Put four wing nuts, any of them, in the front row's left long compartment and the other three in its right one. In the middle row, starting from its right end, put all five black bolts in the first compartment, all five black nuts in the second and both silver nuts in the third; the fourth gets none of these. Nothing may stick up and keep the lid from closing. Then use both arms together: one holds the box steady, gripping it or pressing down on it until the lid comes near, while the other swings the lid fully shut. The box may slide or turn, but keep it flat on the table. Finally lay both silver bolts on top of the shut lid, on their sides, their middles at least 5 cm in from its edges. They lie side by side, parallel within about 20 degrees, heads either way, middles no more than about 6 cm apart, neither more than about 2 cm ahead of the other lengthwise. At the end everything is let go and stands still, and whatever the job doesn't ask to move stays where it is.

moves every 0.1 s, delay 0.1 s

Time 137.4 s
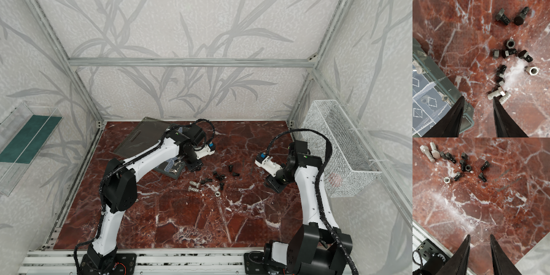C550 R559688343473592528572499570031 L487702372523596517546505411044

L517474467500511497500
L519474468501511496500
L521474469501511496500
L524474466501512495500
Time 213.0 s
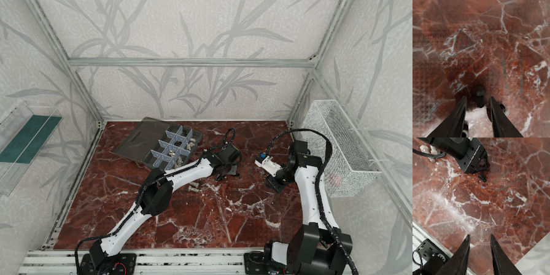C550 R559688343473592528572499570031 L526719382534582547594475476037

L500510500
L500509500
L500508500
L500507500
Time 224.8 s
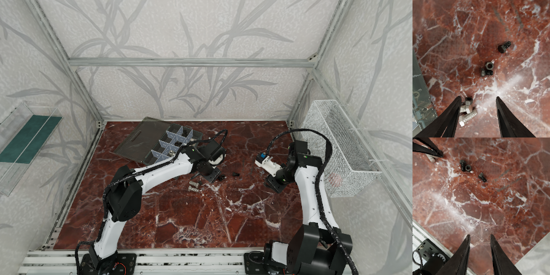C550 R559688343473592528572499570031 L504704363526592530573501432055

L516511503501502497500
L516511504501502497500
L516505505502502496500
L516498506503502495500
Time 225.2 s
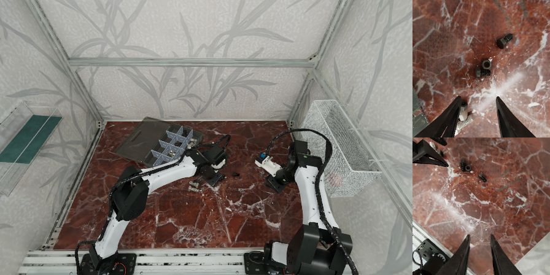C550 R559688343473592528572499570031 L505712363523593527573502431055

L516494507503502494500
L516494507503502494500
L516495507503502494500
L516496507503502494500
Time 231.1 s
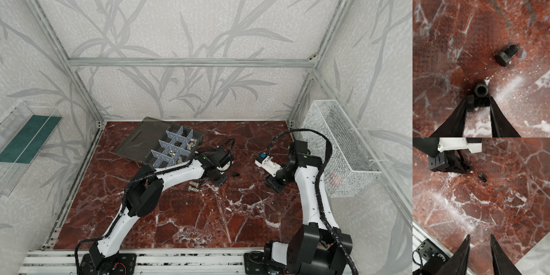C550 R559688343473592528572499570031 L513722368529591529571500429034

L497503500500500501467
L498503499499500501467
L498503499
L498503499
L497502500
L497503500
L497502500
L497502500
L497503499
L497502499
L497503499
L497502499
L497502499
L497503499
L497503499
L497502499
L497502499
L496503499
L496502499
L497503499
L496503499
L496503499
L497502499
L497502499
L497502499
L497503499
L497502499
L488493496499499504490
L480483492499498508490
L478461489502499508490
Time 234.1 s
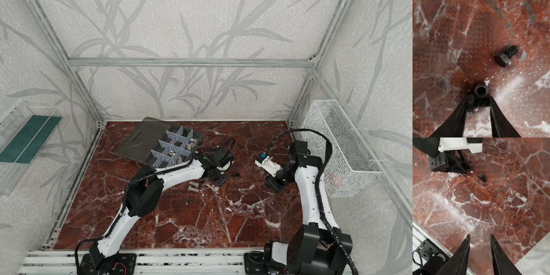C550 R559688343473592528572499570031 L513722368529591529571500429034

L477440487505500508490
L478421501510502504490
L487427505511502500490
L488426515513503498490
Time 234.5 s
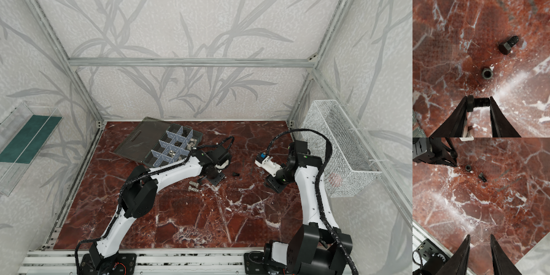C550 R559688343473592528572499570031 L509709367524592532570507428034

L481447523512502500490
L474460533511500501490
L469466541512499500490
L475469533510498499490
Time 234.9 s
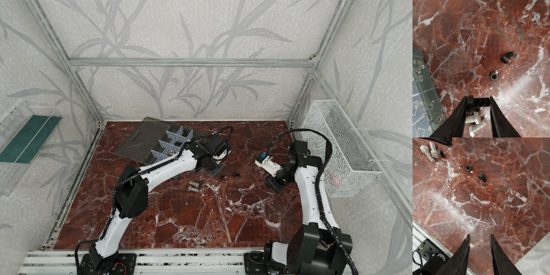C550 R559688343473592528572499570031 L504702375524590538568512428034

L478469533511499499490
L480470534512500499490
L479470539513500499490
L484471532511500498490
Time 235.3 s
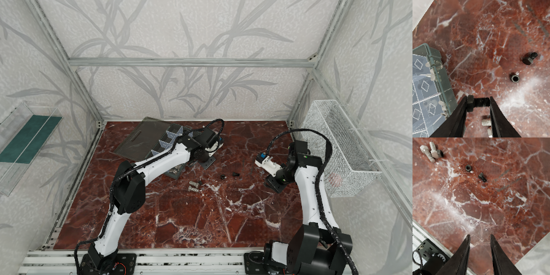C550 R559688343473592528572499570031 L497700384522588542568517429034

L481473535511499499490
L480477537511499499490
L478481541512499500490
L482485533510499500490
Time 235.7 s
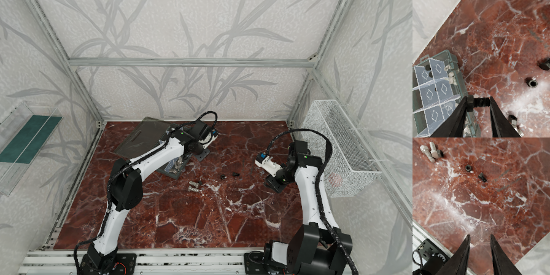C550 R559688343473592528572499570031 L490696394522585548569522430034

L481490534509499501490
L482492535509500502490
L479491541509500502490
L475491545509499501490
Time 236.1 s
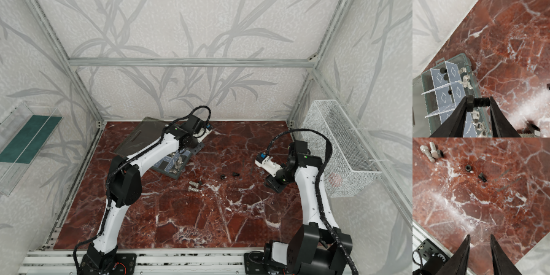C550 R559688343473592528572499570031 L484696403520583553568527432034

L473490546509499501490
L475490543509500500490
L479491542509500499490
L482491542510500499490
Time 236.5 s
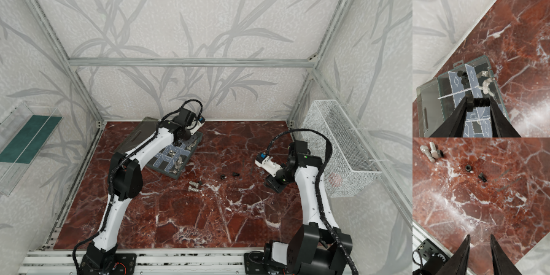C550 R559688343473592528572499570031 L475697417517580558569532435034

L484491542510500498490
L486497541510500498490
L486503541509500498490
L491502532508500498490
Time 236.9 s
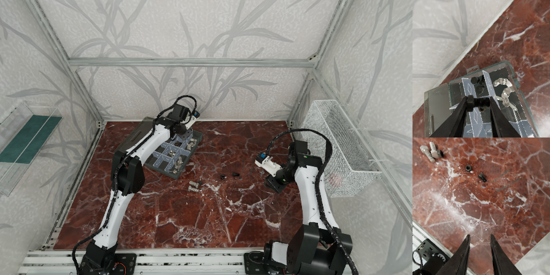C550 R559688343473592528572499570031 L469700429517576563570536438034

L496508525506500499490
L500511519505500499490
L504509517506500498490
L503509515505500498490
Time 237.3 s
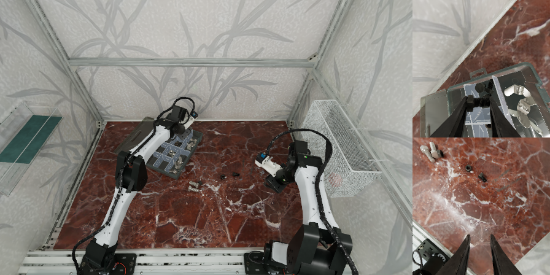C550 R559688343473592528572499570031 L467708434516576563569537438034

L502500512505500498514
L501494510505500498506
L500493507504500498505
L499495505
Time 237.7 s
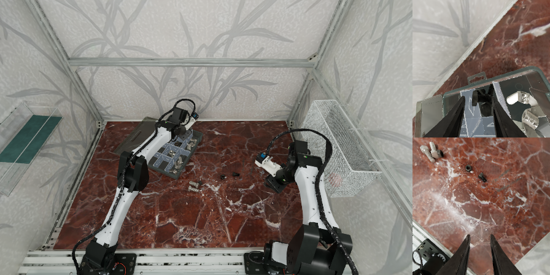C550 R559688343473592528572499570031 L468709436516574565569538439040

L499496505
L498496505
L498496505
L496490494497500500500
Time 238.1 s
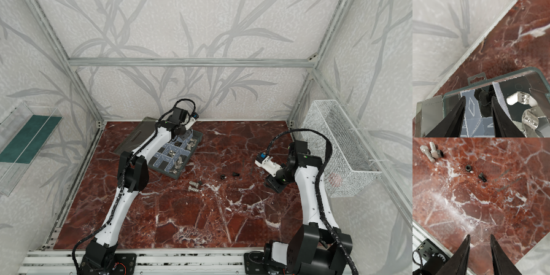C550 R559688343473592528572499570031 L468709436517574565569538439040

L495485484492500501500
L502468474492501499500
L510455466493502497500
L519460460493503496500
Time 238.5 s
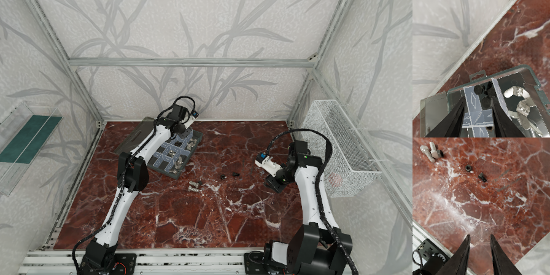C550 R559688343473592528572499570031 L468706432517578560568535436040

L528454459495503495500
L535452459497504493500
L533463457496504494500
L526472455495503495500
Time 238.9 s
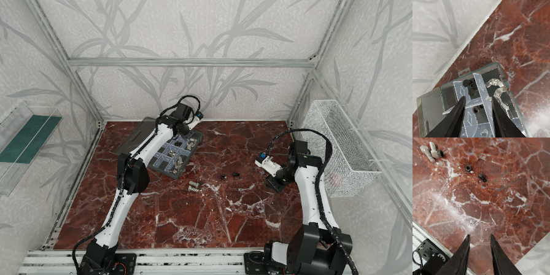C550 R559688343473592528572499570031 L478698421522581555565530430040

L521478453494503496500
L513478466497501496500
L514477467497501495500
L515478464497501495500
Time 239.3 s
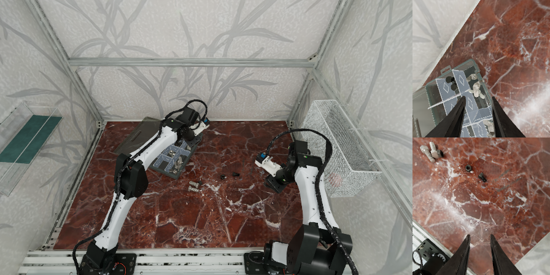C550 R559688343473592528572499570031 L483698410524585548562524425040

L518479458495502495500
L517477465497502495500
L518477464497502495500
L515480460495502496500
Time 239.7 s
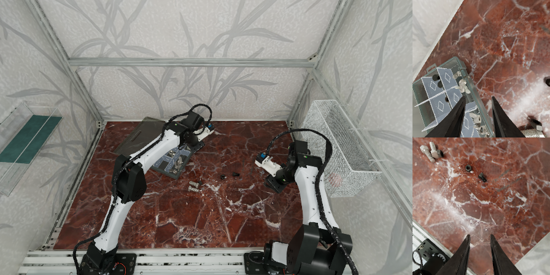C550 R559688343473592528572499570031 L489698400527586542559520422040

L515483454493502497500
L512482462494502497500
L514481461495502497500
L514482459495502497500
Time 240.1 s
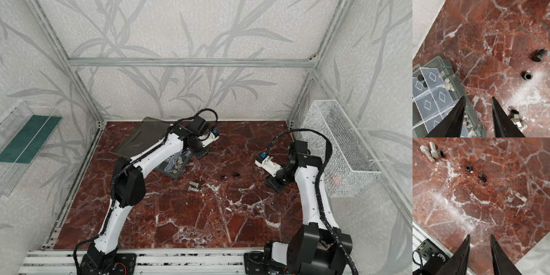C550 R559688343473592528572499570031 L495697390530589536556514418040

L516483454494502497500
L522484451494504496500
L524486452494505495500
L523489455495505496500
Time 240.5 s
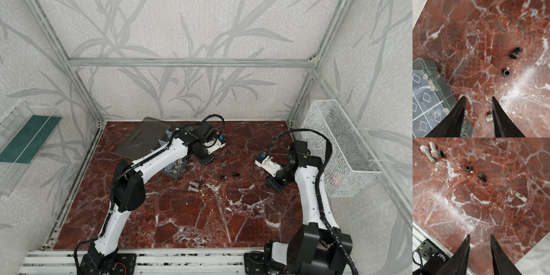C550 R559688343473592528572499570031 L503697378532590529551509414040

L521501466495504496500
L521510476495503497500
L519515485496502497500
L516521494496502497500
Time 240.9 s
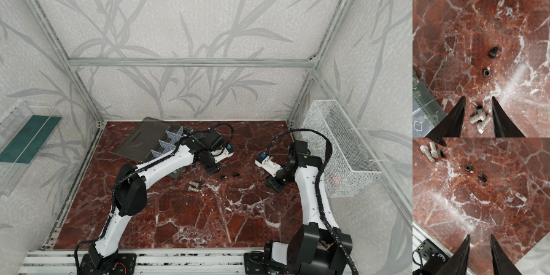C550 R559688343473592528572499570031 L509700369535590524546505411040

L513527497496501499500
L510525499496501499500
L509518500497501499500
L509509500
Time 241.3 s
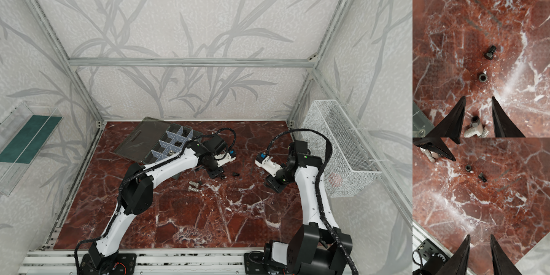C550 R559688343473592528572499570031 L512709369534592519545502410040

L508504501
L507503500
L507504500
L507506500
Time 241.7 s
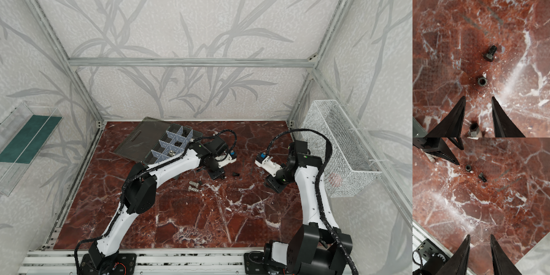C550 R559688343473592528572499570031 L513711370535592519544502410040

L506508499
L506507498
L505503498
L504500497
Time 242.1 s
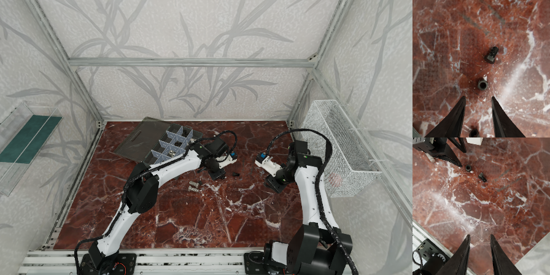C550 R559688343473592528572499570031 L514714371535592519544502410040

L504499497
L504499497
L503499497
L503499497
L503499496
L503499496
L504504496498502499500
L505508495498505500500
L507512496499506500500
L507514496499507500500
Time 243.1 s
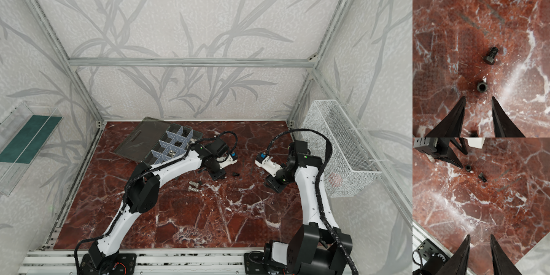C550 R559688343473592528572499570031 L515716371536592518542501409040

L506508496499505499500
L507505498500504498500
L507503499500502498500
L508504499
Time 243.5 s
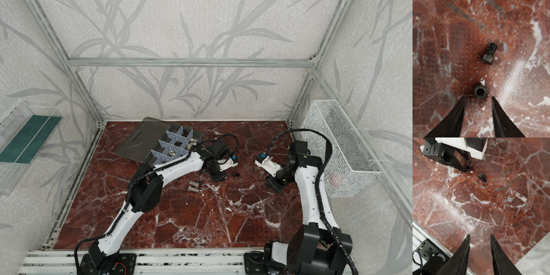C550 R559688343473592528572499570031 L515719370536592516539500408040

L507507499
L507507498
L507506498
L507502498
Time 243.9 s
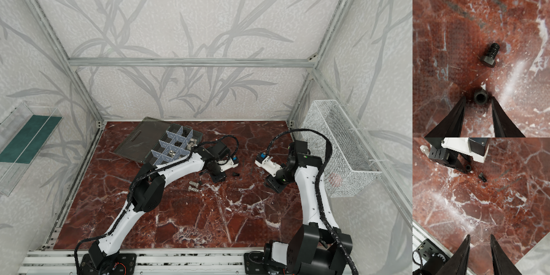C550 R559688343473592528572499570031 L516722371536592516539500408040

L506502497
L504502496
L504502495
L503502495
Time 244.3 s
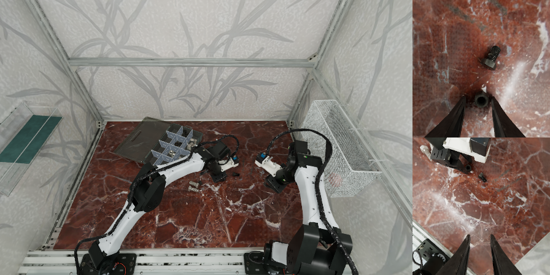C550 R559688343473592528572499570031 L517722372537592516539501408040

L503502495
L503502495
L503502495
L503502495
L503502495499501499460
L503502495499501499460
L502502495499501500480
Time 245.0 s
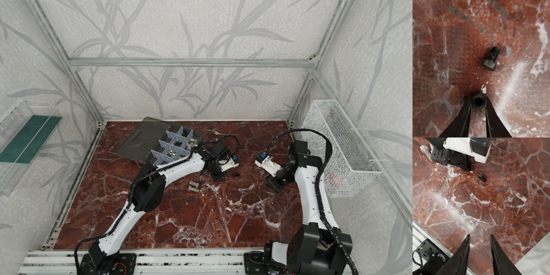C550 R559688343473592528572499570031 L517722372537591516539501408020

L501502495499501500480
L501502495499501500480
L501502495
L501502495
L501502495
L501502495
L501502495
L500502496
L499502497
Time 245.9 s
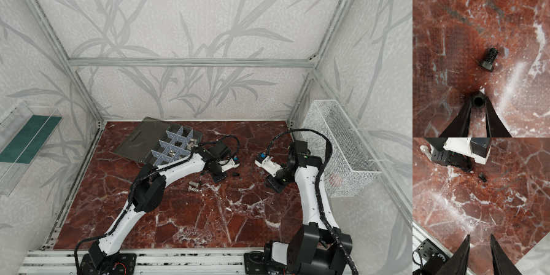C550 R559688343473592528572499570031 L518722371538591516538500408021

L498502497
L498502497
L498502498
L488491494498496504490
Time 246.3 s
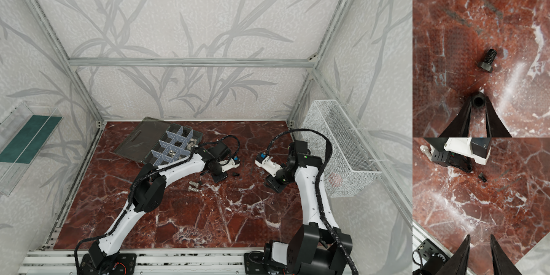C550 R559688343473592528572499570031 L518722371538591516538500408021

L479481491496493507490
L478467491498491507490
L477453491499490506490
L482439494502491503490
L489439499504492499490
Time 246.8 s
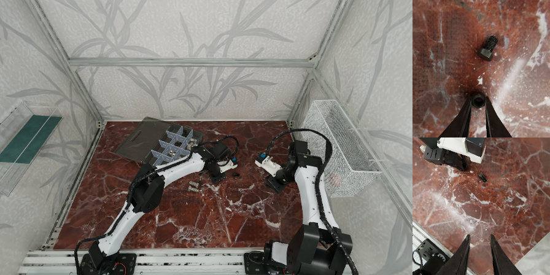C550 R559688343473592528572499570031 L513719368531594514543499410020

L487436509507492497490
L481439515507491496490
L476439521508489496490
L480448519507491496490
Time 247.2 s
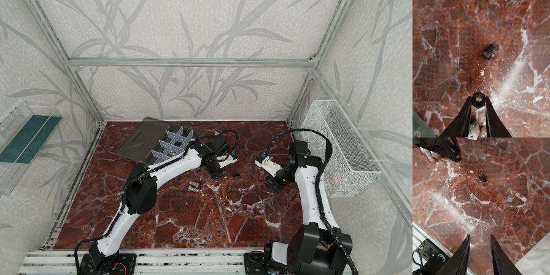C550 R559688343473592528572499570031 L512707369532593518546501411020

L473454527507489496490
L468462532508489497490
L462466537508488497490
L467469531507489497490
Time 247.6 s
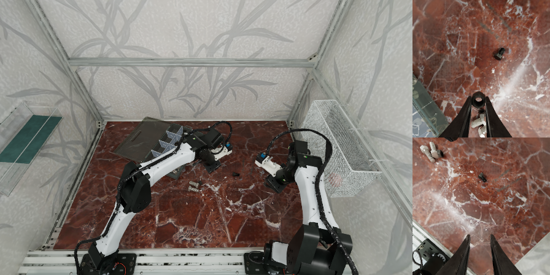C550 R559688343473592528572499570031 L505701376533591525553504415020

L467472530507490498490
L466475529507490498490
L462477531507489499490
L467476527507491498490
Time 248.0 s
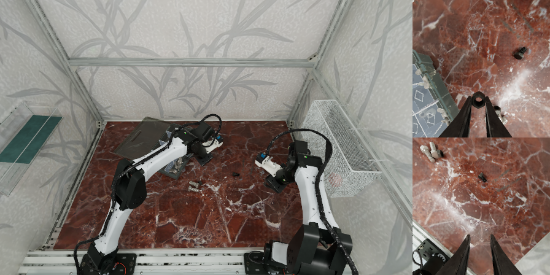C550 R559688343473592528572499570031 L496701384530591529560505420020

L466474530508491498490
L465474530508491499490
L461474533508490499490
L467474527508492499490
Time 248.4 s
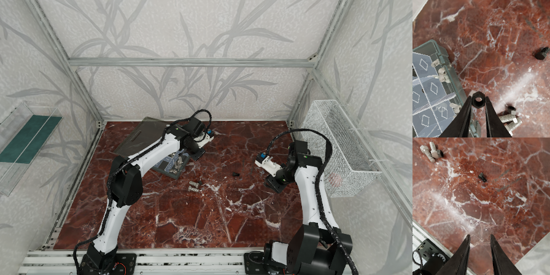C550 R559688343473592528572499570031 L486701392527591533567507426020

L466474529508492499490
L466475530508491499490
L463475534509490499490
L469475530508492499490
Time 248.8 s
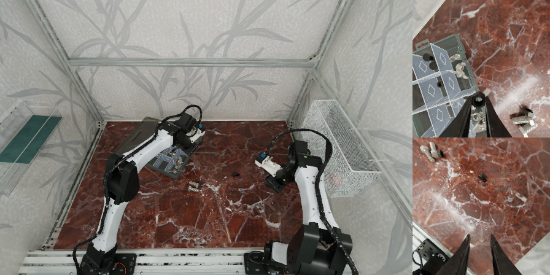C550 R559688343473592528572499570031 L477701399524590536572508431020

L470476534510491498490
L471479538510491498490
L469485541510490498490
L473487536509492499490
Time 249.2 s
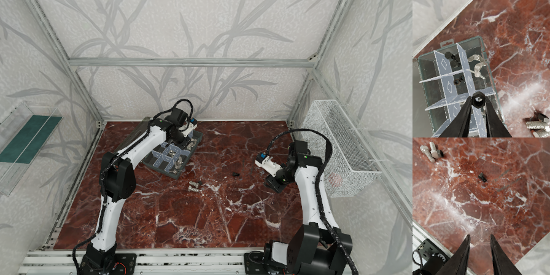C550 R559688343473592528572499570031 L469697407523587543577510438020

R496505511502495497500 L475503533507491500490
R492510521503489495500 L480515530505491500490
R493511524504489494500 L484516528505492500490
R488516528502485494510 L487520523504492500490
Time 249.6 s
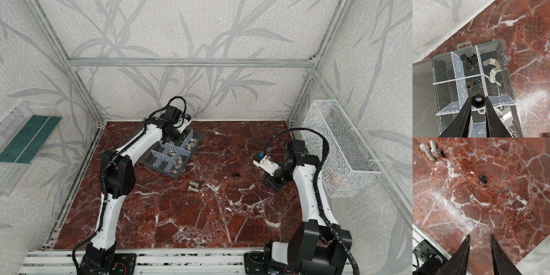C550 R557691346473593526567499574031 L464703414521586546581512442020

R485516531502482494510 L490521519503493500490
R485514529502483495505 L492516515503493499490
R484515530502482495500 L492519511502494500490
R483515532502481495500 L491521508500495501490
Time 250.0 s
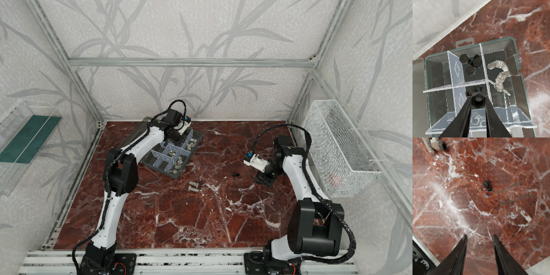C550 R552697353472594519554499584040 L463710417520586548582512444020

R486511527503484496500 L491515508501495501490
R485514526502485496500 L492509507501495500514
R484514525501485496500 L492503505501496500506
R481517528501484496500 L489495493495496502505
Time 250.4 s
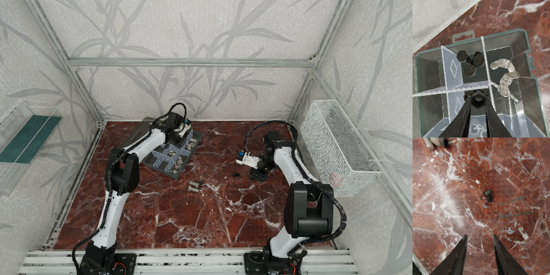C550 R547702360471595514539498592040 L461713419517586549583514446029

R481520526500485496500 L487490480488497503500
R487518517500488497500 L490475485492497501500
R491514514501491497500 L494461497498497498500
R493511511501493498500 L497456504504498496500
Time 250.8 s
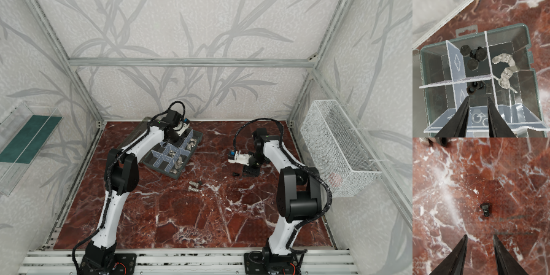C550 R541708367471595509527499596040 L461709416516588544583512445027

R494508509501495498500 L498459506505498496500
R494509507501496498500 L489462493503498497504
R495510506501497498500 L480458481501498497500
R495511505 L473453473501499497500
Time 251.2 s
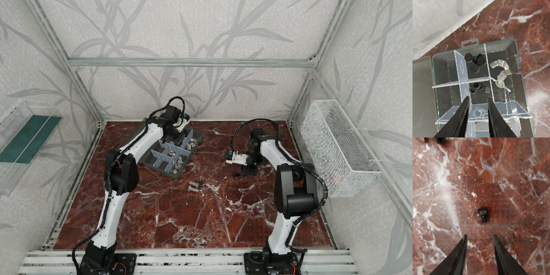C550 R540711368471595509524498597040 L461704415519588544582510444030

R497510503 L468453470502499497500
R498508501 L466459468502499498500
R499507499 L466471466500499499500
R500507498 L475478476
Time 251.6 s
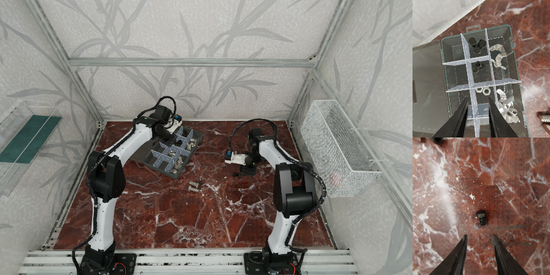C550 R539711369471595510523497597040 L452696403520589541583507445030

R500507498 L475480477501499499500
R500507497497499499500 L473479474501499499500
R500507497497499499500 L468478467
R500507497 L474476476503499499500
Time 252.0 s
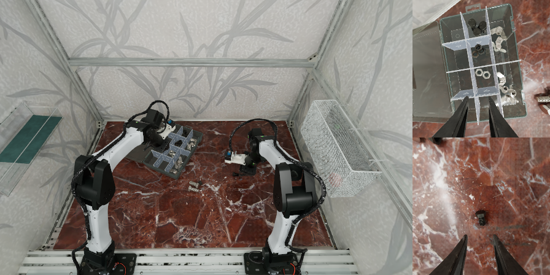C550 R539712369471595510523497597040 L445696394519591537583505445030

R500505499 L475476476502499499500
R500505499 L476480474500500500500
R500504499 L471485464497499500500
R499504499 L474486468
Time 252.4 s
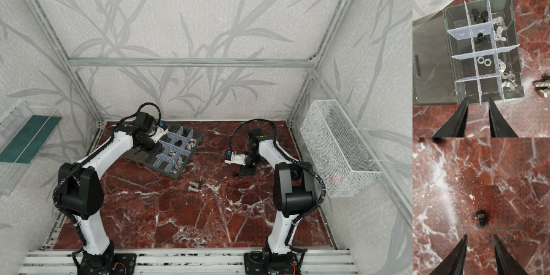C550 R539712369471595509523498597040 L438693386520591536583504445030

R500504499 L473485466498499500500
R500505499 L472486464498500500500
R500505499 L469487458496500500500
R500504499 L474487465497500500500
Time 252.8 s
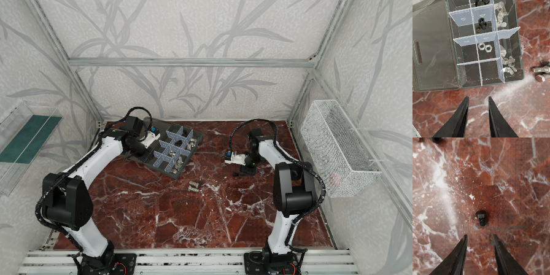C550 R539712369471595509523498597040 L431690377520592534584502445030

R500505499 L475487465
R500504499 L474489462497500500500
R500504499 L469490457496499500500
R500505499 L467487457497498500500
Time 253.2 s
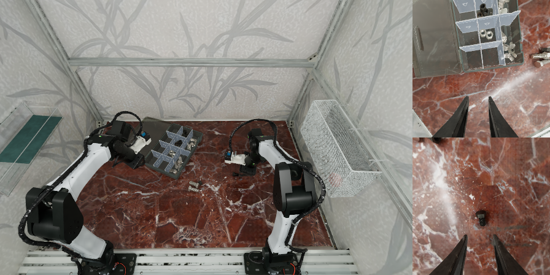C550 R539712369471595509523498597040 L423688367520592533584501446030

R499504499 L467487457
R500505499 L469489458498499499500
R500504499 L472493461498499499500
R500504499 L477496465498499499500
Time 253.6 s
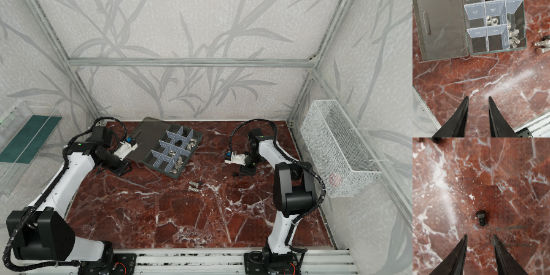C550 R539712369471595509523498597040 L412684357519592534586501449030

R500505499 L482498470
R500504499 L486498474498500500500
R500504499 L491498480
R500504499 L494502483498500499500
